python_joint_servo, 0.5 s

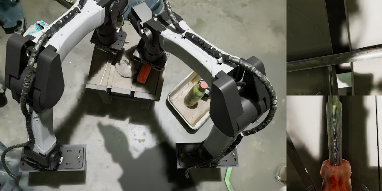R joints 33 105 82 -60 0 59, 306 -61 348, 9 6 -99, -43 -90 -9, 49. L joints -28 120 100 -70 2 -10, 357 65 337, -1 -3 -100, -30 -95 3, 26. Camera -13 -9 1036, 28 -4 -96, -2 -100 4
right.servo_j([0.577, 1.838, 1.424, -1.047, -0.001, 1.022])
right.gripper.move(0.049)
left.servo_j([-0.489, 2.102, 1.753, -1.215, 0.031, -0.182])
left.gripper.move(0.026)

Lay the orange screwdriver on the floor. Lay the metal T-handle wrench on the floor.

right.servo_j([0.566, 1.843, 1.405, -1.032, -0.013, 1.003])
right.gripper.move(0.024)
left.servo_j([-0.488, 2.111, 1.733, -1.203, 0.032, -0.169])
left.gripper.move(0.000)
